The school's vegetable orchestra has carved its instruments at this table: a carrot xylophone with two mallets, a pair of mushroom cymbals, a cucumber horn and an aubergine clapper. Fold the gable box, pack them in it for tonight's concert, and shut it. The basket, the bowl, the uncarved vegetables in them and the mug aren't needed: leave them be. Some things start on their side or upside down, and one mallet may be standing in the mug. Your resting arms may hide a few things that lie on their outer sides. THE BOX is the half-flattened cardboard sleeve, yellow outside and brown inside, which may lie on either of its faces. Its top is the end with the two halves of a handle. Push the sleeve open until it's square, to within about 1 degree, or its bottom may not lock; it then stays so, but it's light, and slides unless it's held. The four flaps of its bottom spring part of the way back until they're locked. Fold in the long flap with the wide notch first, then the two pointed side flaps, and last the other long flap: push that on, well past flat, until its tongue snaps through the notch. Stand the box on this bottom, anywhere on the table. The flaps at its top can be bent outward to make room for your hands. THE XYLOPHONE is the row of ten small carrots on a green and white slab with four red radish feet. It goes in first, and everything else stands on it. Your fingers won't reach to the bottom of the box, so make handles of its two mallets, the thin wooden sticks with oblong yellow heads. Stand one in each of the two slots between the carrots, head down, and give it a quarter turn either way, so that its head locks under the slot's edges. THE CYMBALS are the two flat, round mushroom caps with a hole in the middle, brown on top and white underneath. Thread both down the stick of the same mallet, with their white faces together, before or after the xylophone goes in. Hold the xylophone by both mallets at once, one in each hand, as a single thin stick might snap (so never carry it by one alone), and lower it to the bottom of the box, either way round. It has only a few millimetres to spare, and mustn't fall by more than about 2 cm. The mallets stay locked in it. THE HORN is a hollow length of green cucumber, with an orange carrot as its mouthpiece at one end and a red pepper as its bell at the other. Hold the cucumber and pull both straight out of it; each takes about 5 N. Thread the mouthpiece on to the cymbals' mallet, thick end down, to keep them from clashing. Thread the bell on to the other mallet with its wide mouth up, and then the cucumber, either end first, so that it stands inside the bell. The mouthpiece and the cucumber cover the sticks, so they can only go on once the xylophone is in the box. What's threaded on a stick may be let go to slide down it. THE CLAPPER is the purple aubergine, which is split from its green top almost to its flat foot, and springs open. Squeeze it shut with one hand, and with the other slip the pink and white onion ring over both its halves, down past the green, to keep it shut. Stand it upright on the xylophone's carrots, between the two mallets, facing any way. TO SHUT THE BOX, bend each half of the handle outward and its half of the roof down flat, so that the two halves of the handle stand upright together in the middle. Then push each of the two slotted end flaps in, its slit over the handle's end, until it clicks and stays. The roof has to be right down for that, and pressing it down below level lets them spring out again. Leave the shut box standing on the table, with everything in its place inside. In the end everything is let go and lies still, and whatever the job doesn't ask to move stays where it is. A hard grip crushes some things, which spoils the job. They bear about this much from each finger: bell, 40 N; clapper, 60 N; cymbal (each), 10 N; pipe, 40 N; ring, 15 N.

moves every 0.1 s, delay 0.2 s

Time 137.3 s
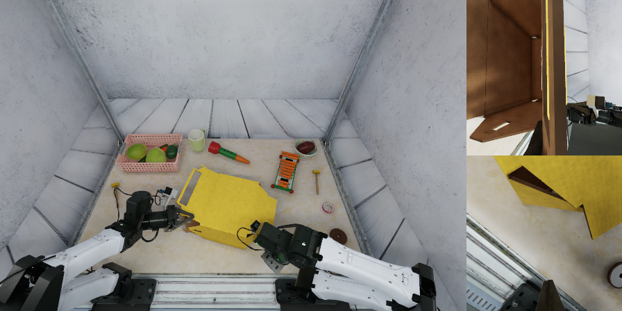C548 R534694312489594533576487563000 L466684340590535527539408490002

R489508516515520514500 L502501497
R490511513514517513500 L502501497
R492506512512514512500 L502501497
R492504512511512512500 L502501497
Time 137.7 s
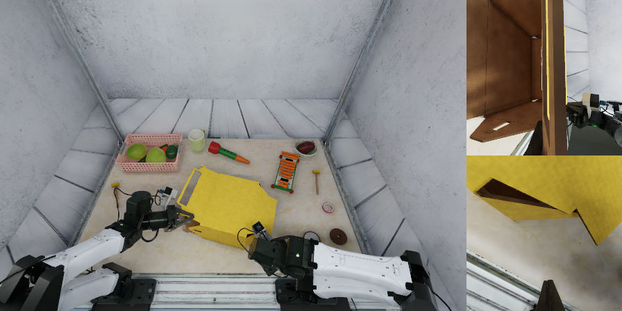C548 R531699314488589545586487549000 L466684340590535527539408490002

R493504511510511512500 L502501497
R494506510510510511500 L502501497
R494506509510510512500 L502501497
R493505509510510512500 L502501497
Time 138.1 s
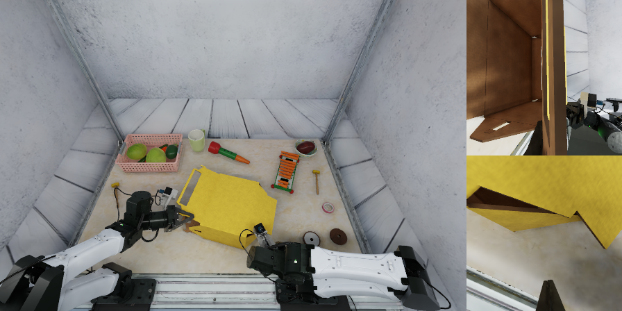C548 R530701315485585551590491542000 L466684340590535527539408490002

R495502509509508510500 L502501497
R496499509507507508500 L502501497
R497498508506506506500 L502501497
R499499507505505505500 L502501497
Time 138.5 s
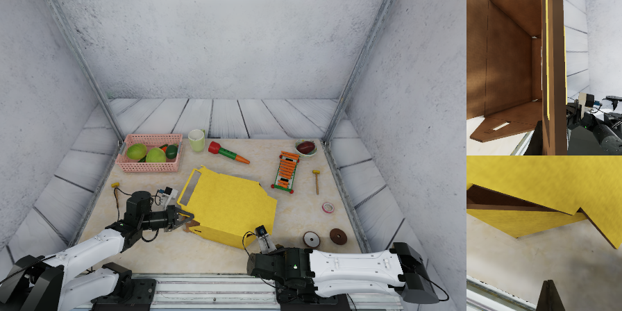C548 R528703316482581556593495538000 L466684340590535527539408490002

R500499506505504504500 L502501497
R501500506504503503500 L502501497
R501500504504502502500 L502501497
R500499503503502502500 L502501497
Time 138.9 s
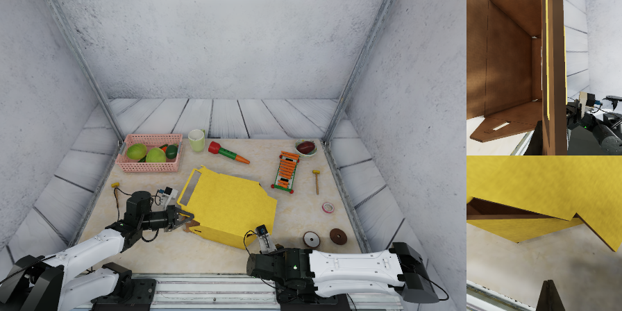C548 R528703317481579558594497535000 L466684340590535527539408490002

R500499502 L502501497
L502501497
L502501497
L502501497
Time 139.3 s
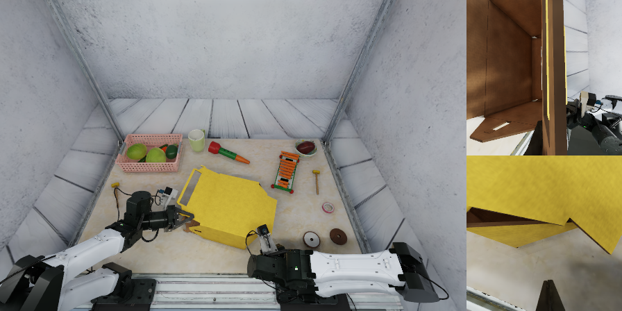C548 R528702318480577560594498533000 L466684340590535527539408490002

L502501497
L502501497
R494500508503500502500 L502501497
R488500516507500504500 L502501497
R482499523510500505500 L502501497
R478496526512499506500 L502501498
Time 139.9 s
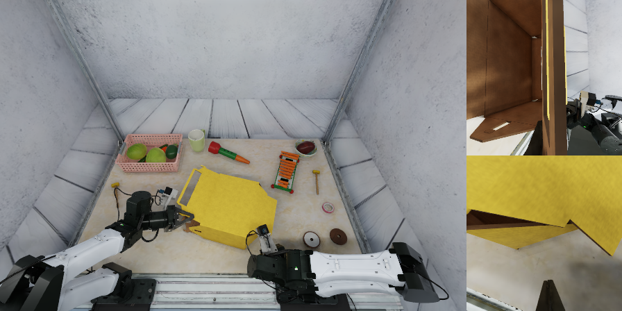C548 R527703319479576562595500532000 L466684340590535527539408490002

R476494526511498506500 L502501497
R477493526510498506500 L502501497
R475492523508499509500 L502501497
R473493521506501513500 L502501497
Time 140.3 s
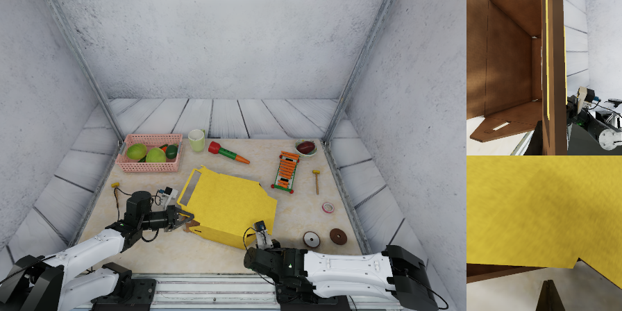C548 R523704326478569569595500530000 L466684340590535527539408490002

R471492516503501519500 L502501498
R469490513500500524500 L502501497
R473490507499498521500 L502501497
R476489504499497516500 L502501497
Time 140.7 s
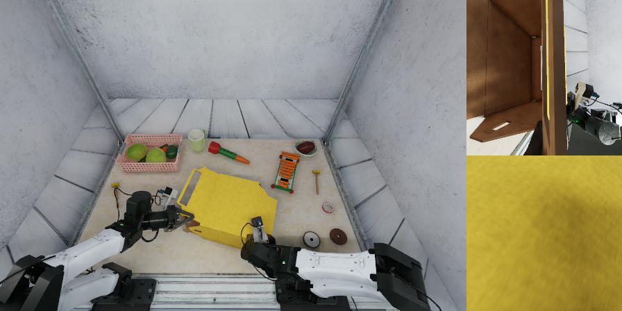C548 R520705331476565572596507526000 L466684340590535527539408490002

R486489497500494504500 L502501497
R496489492502492494500 L502501497
R505490485501492489500 L502501497
R513492480501493486500 L502501497
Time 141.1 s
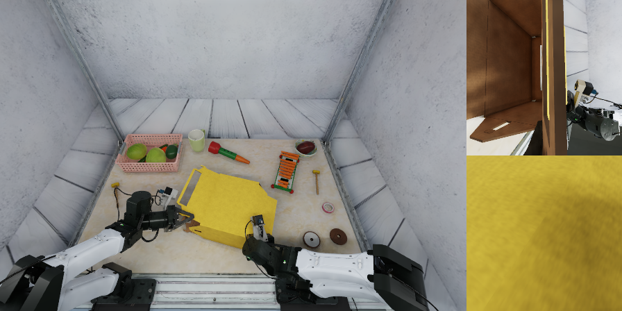C548 R518704332471564571595512527000 L466684340590535527539408490002

R520493477498495486500 L502501497
R525495476495498487500 L502501497
R524492484492498484500 L502501497
R523490491490497481500 L502501498
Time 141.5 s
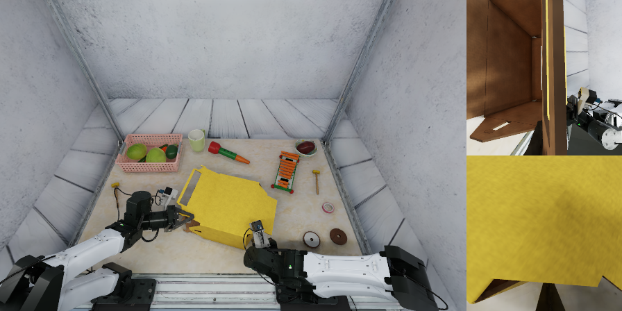C548 R521702324472567569593502536000 L466684340590535527539408490002

R520488495487493480500 L502501498
R518491492484488479500 L502501498
R515492489481483480500 L502501497
R513491486479480481500 L502501498
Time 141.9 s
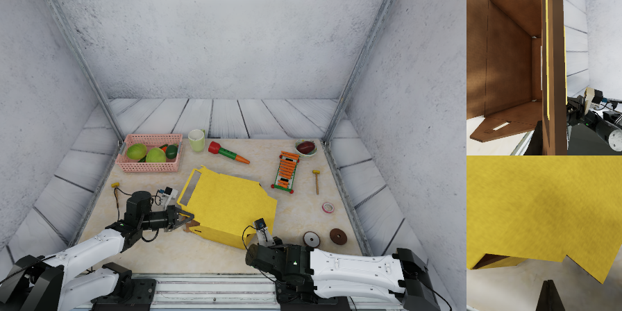C548 R527697324483576563593491536000 L466684340590535527539408490002

R511489485479477486500 L502501497
R510488484479474490500 L502501498
R509488485480472495500 L502501497
R506487486481470500500 L502501497
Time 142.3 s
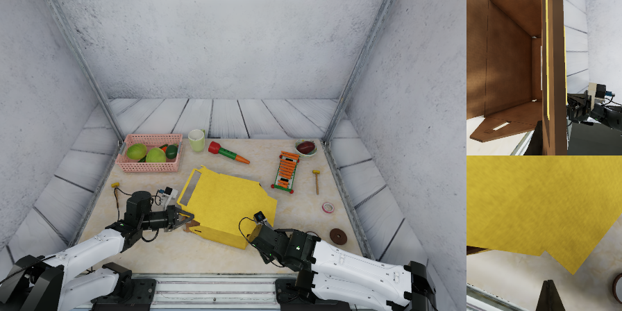C548 R533694323489587547586485548000 L466684340590535527539408490002

R501486488484468505500 L502501498
R496485490486466509500 L502501498
R491485493489465513500 L502501498
R487485497492465517500 L502501498
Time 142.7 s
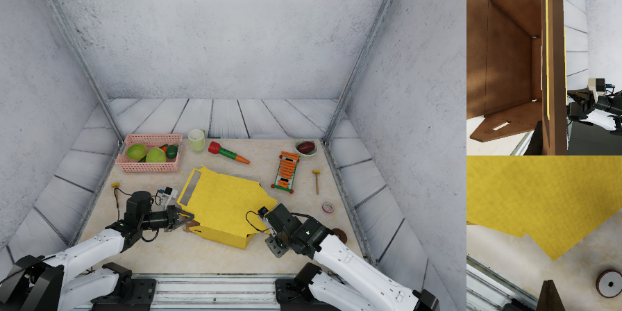C548 R539691323484594531577493563000 L466684340590535527539408490002

R484486501495466520500 L502501498
R481486504498466523500 L502501497
R478485508502468525500 L502501497
R476484512506470527500 L502501498
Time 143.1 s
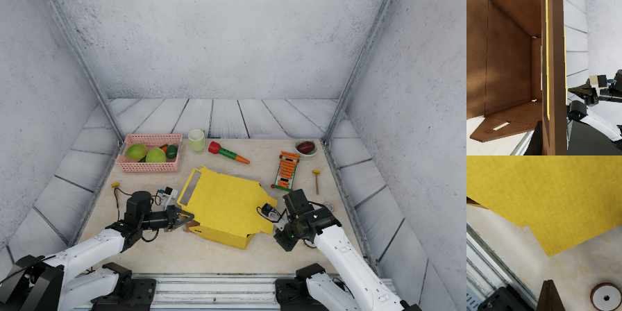C548 R540690325468593517562507578000 L466684340590535527539408490002

R476484515511473528500 L502501498
R476482519515477529500 L502501498
R478481515514483524500 L502501498
R480483514514485523500 L502501498
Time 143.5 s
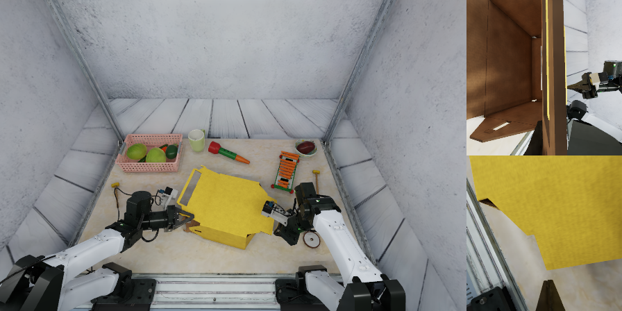C548 R537691329448585509542516589000 L466684340590535527539408490002

R482485512513488521500 L502501498
R484487511512490521500 L502501497
R485489507510492517500 L502501497
R486489506510493517500 L502501497
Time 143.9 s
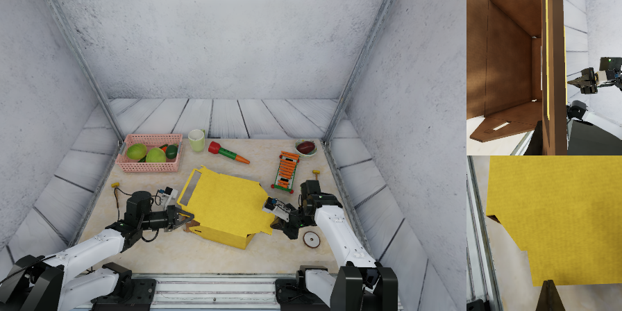C548 R535689334436576513532510594000 L466684340590535527539408490002

R487488507510493517500 L502501498
R488489508510494517500 L502501498
R487489509511494517500 L502501498
R488489505508495515500 L502501498
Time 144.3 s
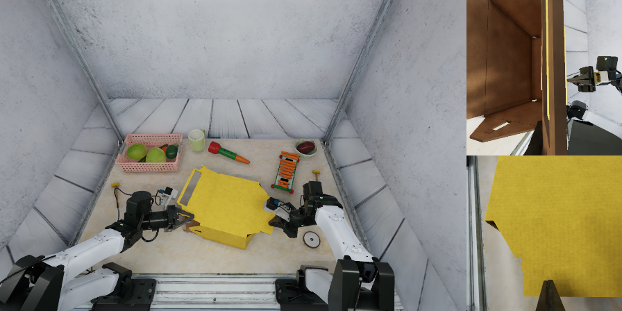C548 R534689337430569517527505596000 L466684340590535527539408490002

R490488503506496513500 L502501498
R491488501504497511500 L502501497
R492489499502497510500 L502501498
R492490498501497509500 L502501498
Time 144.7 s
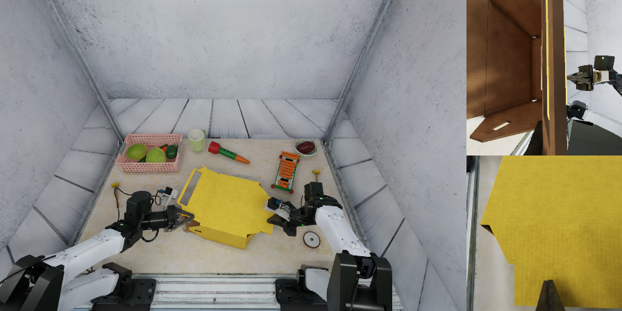C548 R532688339426564519525500597000 L466684340590535527539408490002

R492491498500498508500 L502501498
R493491498500498507500 L502501498
R494493498500499506500 L502501498
R496495498500499505500 L502501498
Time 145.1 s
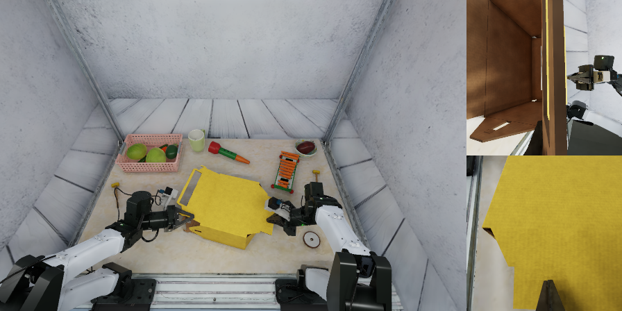C548 R531687339423561519523499597000 L466684340590535527539408490002

R498497498499499503500 L502501498
R499499498 L502501498
L502501498
L502501498
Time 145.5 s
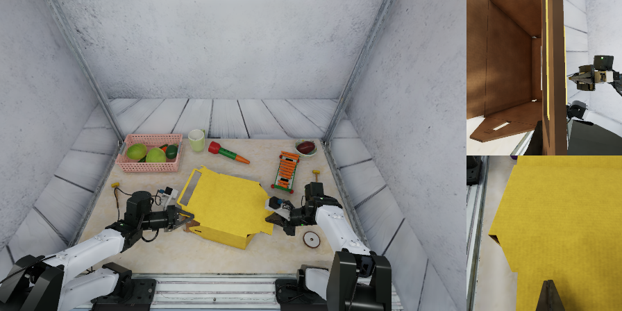C548 R530686338420557518522501597000 L466684340590535527539408490002

L502501498
L501501498
L501501498
L502501498
L502501498
L502501498
L502501498
R503485512499501499500 L502501498
R506470523498501500500 L501501498
R509474535491503501500 L501501498
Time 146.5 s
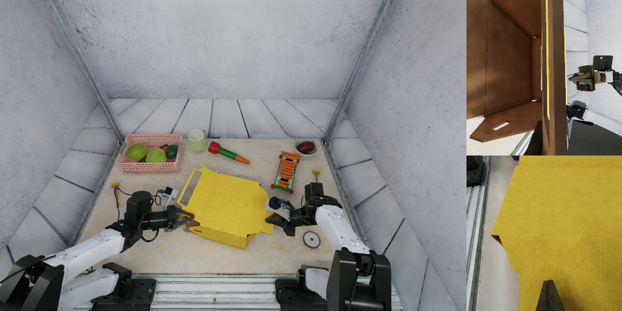C548 R530685338420557517522502597000 L466684340590535527539408490002

R511488536483505502500 L502501497
R511502533476506503500 L501501498
R510504533474506503500 L501501498
R510502534474507503500 L501501498
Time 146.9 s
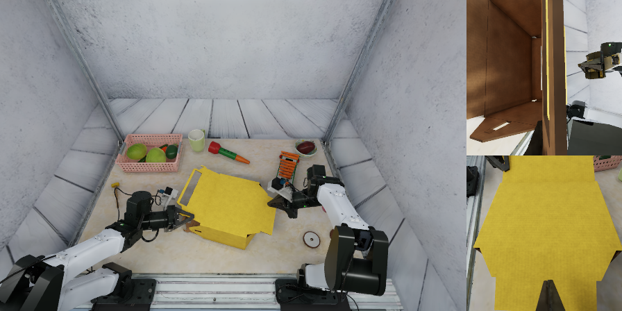C548 R533678353420558514525511596000 L466684340590535527539408490002

R510502533473507503500 L501501498
R510507528471508503500 L502501498
R510512524470508503500 L502501498
R508521517470508503500 L501501498
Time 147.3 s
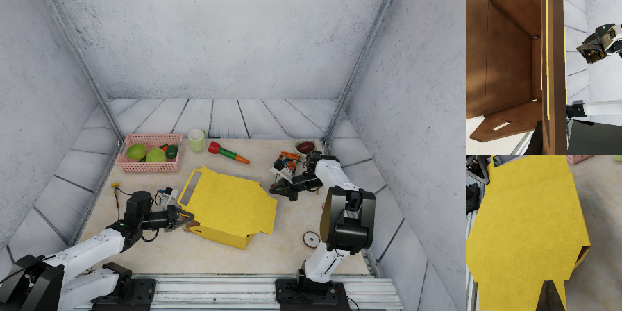C548 R537679367419558506529532590000 L466684340590535527539408490002

R507527513470508503500 L501501498
R505536507470507502500 L501501498
R504541505471507502500 L501501498
R503532500477506502500 L501501498
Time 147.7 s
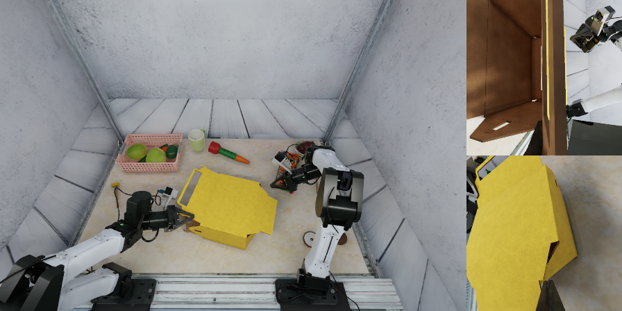C548 R539687374417556497533554577000 L466684340590535527539408490002

R503532500478506501500 L501501498
R503534501478506501500 L501501498
R503530501481505501500 L501501498
R502522497485504501500 L501501498
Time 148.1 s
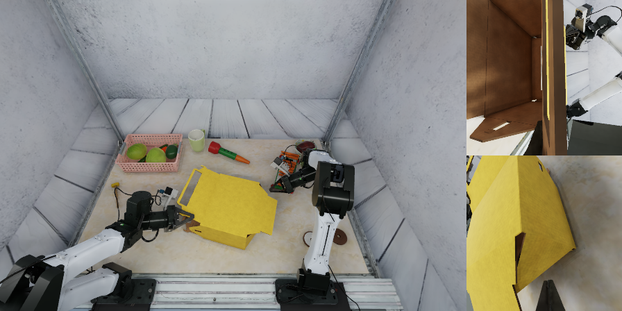C548 R539697376416553490536569563000 L466684340590535527539408490002

R502508496491503500500 L501501498
R493501493494500500500 L501501498
R484501490495498500500 L501501498
R479501487495495500500 L501501498
